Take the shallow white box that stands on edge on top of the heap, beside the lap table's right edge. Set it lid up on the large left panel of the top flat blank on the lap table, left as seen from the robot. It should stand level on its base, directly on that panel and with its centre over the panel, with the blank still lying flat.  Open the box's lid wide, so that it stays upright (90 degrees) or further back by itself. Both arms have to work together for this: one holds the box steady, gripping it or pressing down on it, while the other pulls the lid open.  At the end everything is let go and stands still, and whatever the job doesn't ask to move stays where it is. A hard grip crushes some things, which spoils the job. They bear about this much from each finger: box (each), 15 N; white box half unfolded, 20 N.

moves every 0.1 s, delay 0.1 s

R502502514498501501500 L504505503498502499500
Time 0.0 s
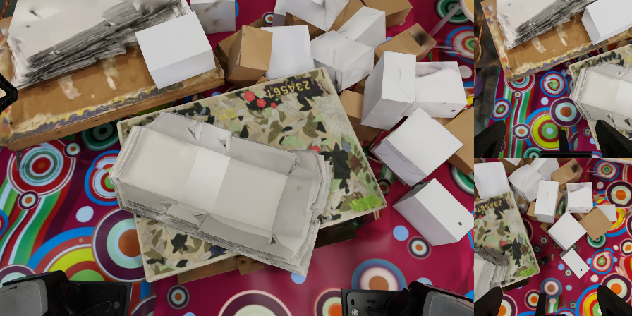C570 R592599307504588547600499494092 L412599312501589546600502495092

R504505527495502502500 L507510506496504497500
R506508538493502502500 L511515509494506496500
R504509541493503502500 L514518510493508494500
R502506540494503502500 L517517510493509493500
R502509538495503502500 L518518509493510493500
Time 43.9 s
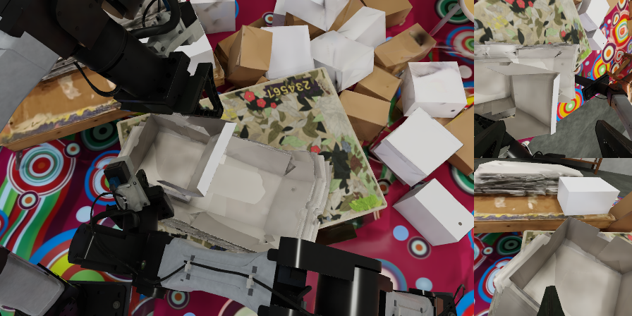C570 R454654300484540590597488523004 L485608309551586495580450468092

R491434474503501513540 L494494490499502497500
R492433477504502515534 L494495491
R495434484505504516516 L494495491
R497438492505504515507 L495496492
R497439495505504515535 L498497494
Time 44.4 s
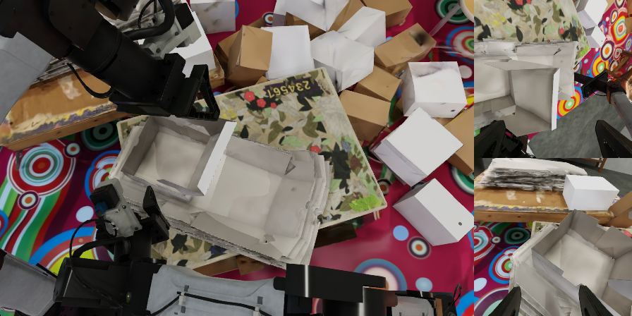C570 R453651289482542589596487526057 L484607308553585494579449467092

R498441496505504514535 L499499497
R497441495505503514517
R497441495505503514500
R497441495505503513500
R497441496505503513500
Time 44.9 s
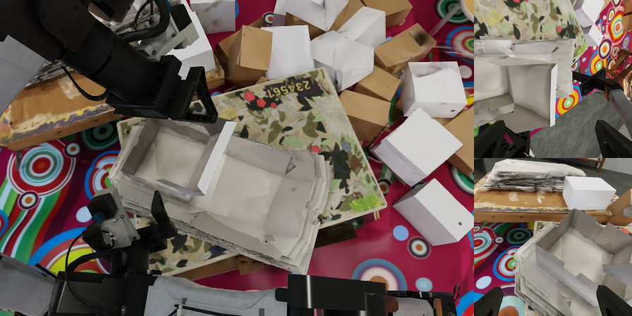C570 R453649286482542589596488525092 L483607306554584493578447467092

R497442496505503513500
R498444499505503513500
R498445501505503513500
R498446503504503513500
R498447504504503512500
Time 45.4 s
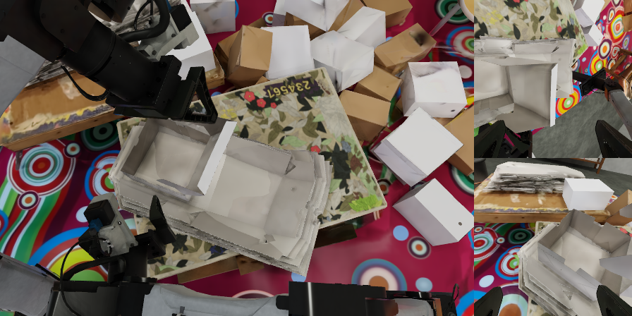C570 R453648284482541589596489524092 L483607306554584493578447467092

R498447503504502512500
R498448503505502512500
R499453503504502511500
R499466502503502508500
R500483501502501503500
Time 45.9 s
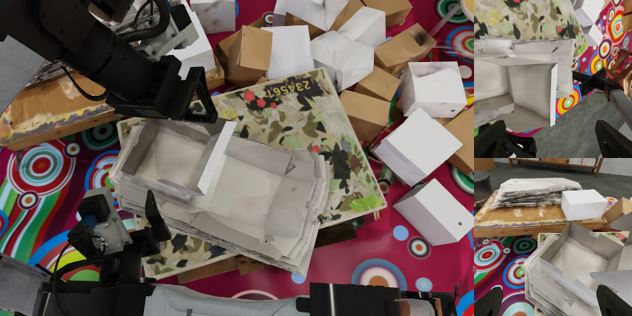C570 R452636284480537591597497522092 L483607306554584493578447467092

hold
R501505500
R500505500
R500505500
R500505500
R500505500
R500505500
R500505499
R500505500
R500504500
R500504500
R500504500
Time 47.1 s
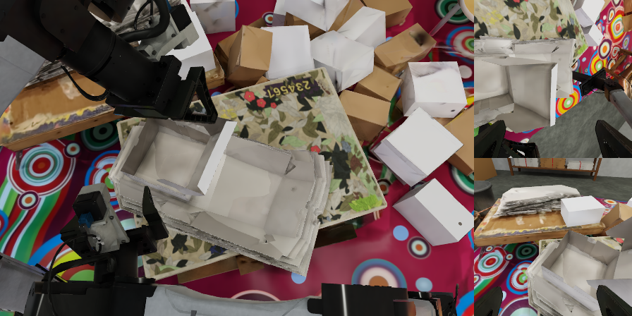C570 R452633285480535592598499521092 L483607306554584493578447467092

R500504500
R500504500
R500504500
R500504500
R500504500 L486506503500500505500
R500504500 L473511507499499509500
R500503500 L463515511502500511500
R500503500 L462517514504501511500
R500503500 L460519513504502511500
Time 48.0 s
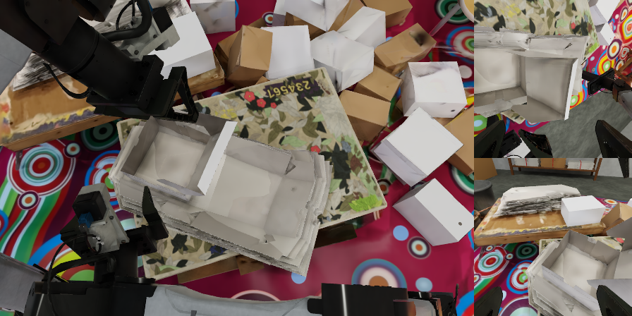C570 R452633285480535592598499522092 L473610308546589493584454471092

R500503500 L473513508504503508500
R500503500 L472513507504503509500
R501502500 L469514506504503511500
L461517508504502513500
L464519507503503514500
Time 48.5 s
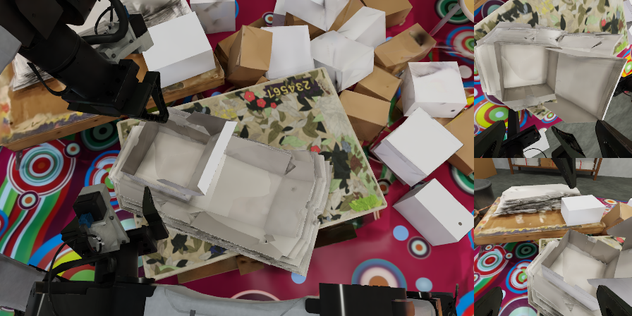C570 R452634285480535592598498522092 L462617312536593494589464471092

L469520506502503514500
L473521505501503514500
L474523506500503515500
L476530508502502515500
L478538508504502515500
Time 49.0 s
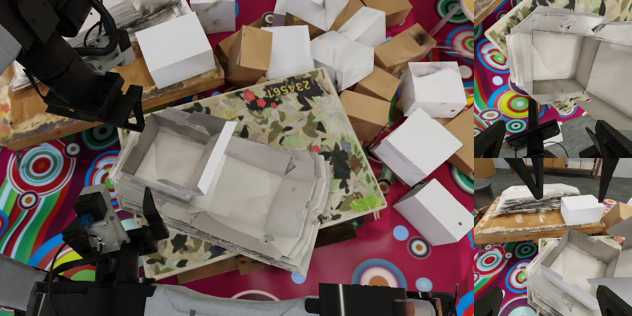C570 R452634285481535592598498522092 L450625313519598492593479471092

L478542505504502515500
L480539503504502514500
L483536503506502512500
L488525502505502509500
L492524501504502507500
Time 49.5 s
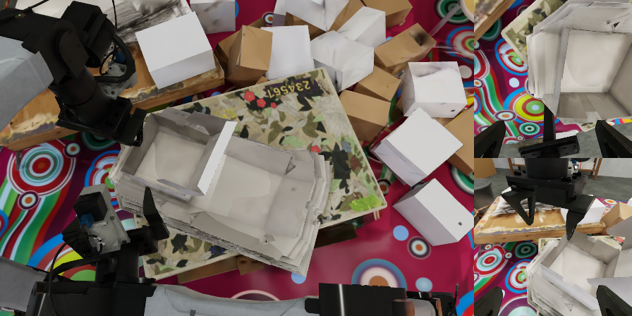C570 R452634285481535592598498522092 L443645314502600494595496470092

L495526503504501505500
L496531502503501504500
L497532501502501504500
L495525502502501504500
L491519502501501503500
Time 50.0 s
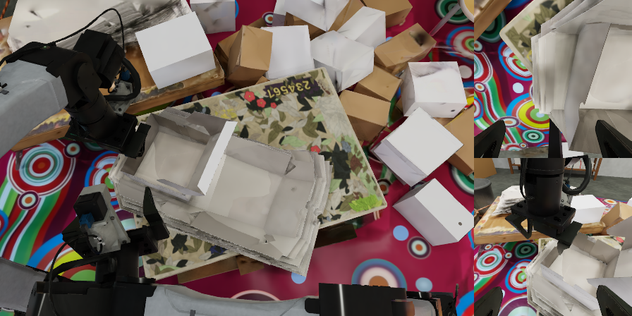C570 R452634285481535592598498522092 L441656315499600498595500469092

L489513503
L488509503
L487506504
L488504503500502502500
L488503503501503502500
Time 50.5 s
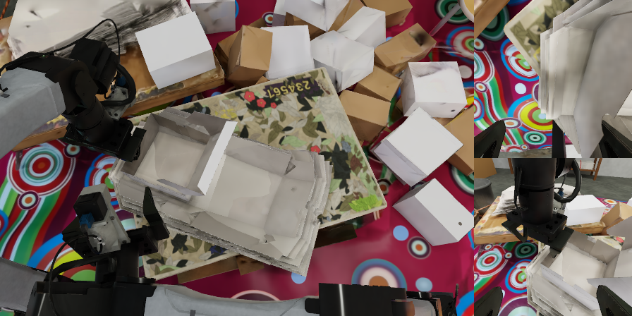C570 R452634285481535592598498522092 L437659315498600498595501470092

L488503503501503501500
L487503503
L487501503
L488500503502502501500
L489499503502502501500
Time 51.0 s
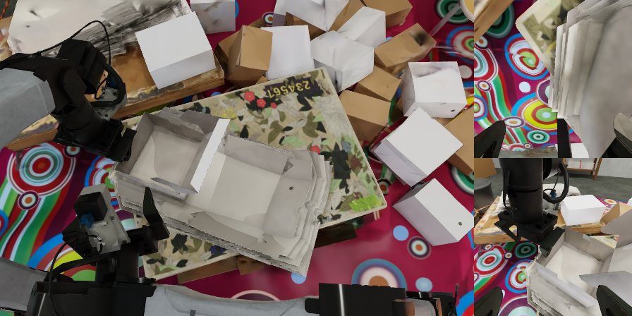C570 R452634285481535592598498522092 L432660314498600496595501470092

L492499504502502501500
L496498504503502501500
L501494503503502501500
L504490502503502501500
L505478502503502501500
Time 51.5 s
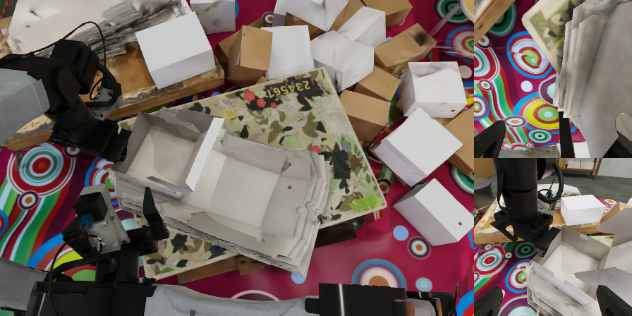C570 R452634285481535592598498522092 L430660314498600496595501470092

L505466504503502501500
L510453510504501497500
L515446515505501493500
L522449514503501486500
L529453512501500480500
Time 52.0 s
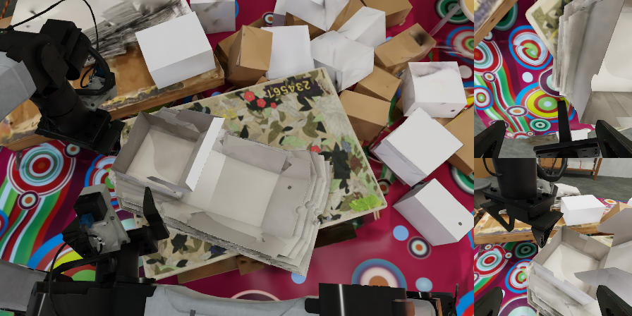C570 R452634285481535592598498522092 L432645314500600492595497469092

L531463510500501479500
L528471510498501480500
L520485508498501485500
L514493508500501490500
L509497506501502494500
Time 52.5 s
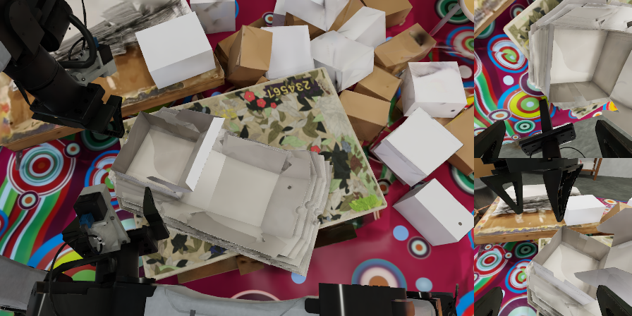C570 R452634285481535592598498522092 L439635315518598490593480471092

L507498506501502496500
L505498506501502497500
L505498507501501497500
L504499505
L502500503
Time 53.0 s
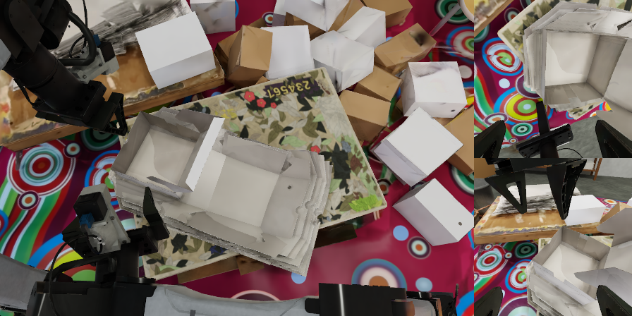C570 R452634285481535592598498522092 L441634315522597490592476470092

L501500502
hold
hold
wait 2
R506500497498495500495
R513501495496490499495
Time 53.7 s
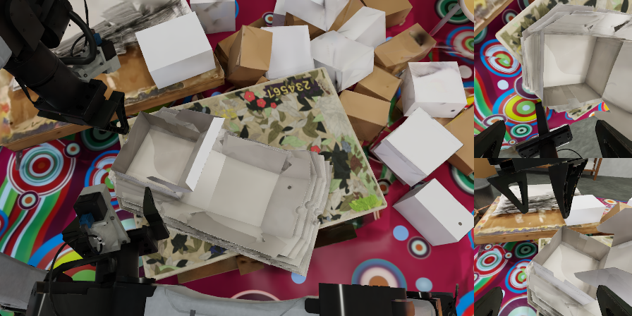C570 R452635284480535591598499522090 L441634316523597490592475470092

R522498492493483496495
R525492490492478495495
R526492489491475494495
R526497489491474492495
R529504490491474491495
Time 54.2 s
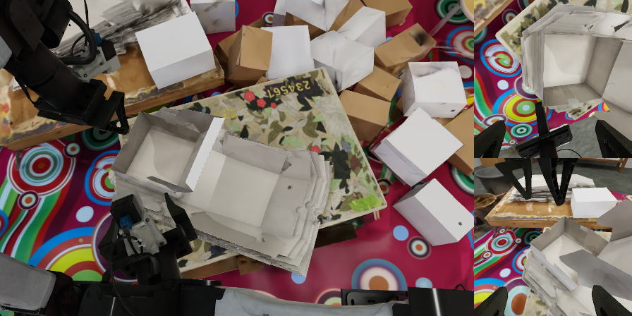C570 R465634280460544580589499545081 L441634316523597490592475470092

R531506489490473491495
R533508491490475491495
R533507493490477492495
R530508493491480493495
R532511494491482492495
